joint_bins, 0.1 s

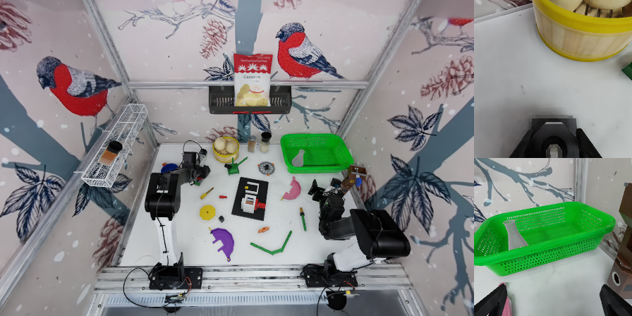R joints -2 90 12 70 15 6, 361 -357 121, 95 -28 -15, -29 -95 -8, 93. L joints -2 121 74 1 15 15, 529 244 32, 65 -27 -71, -39 -92 0, 40. Camera -127 74 901, 65 -1 -76, -1 -100 1

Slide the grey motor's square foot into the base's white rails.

128 128 128 128 128 128 255 128 122 133 118 129 129 0
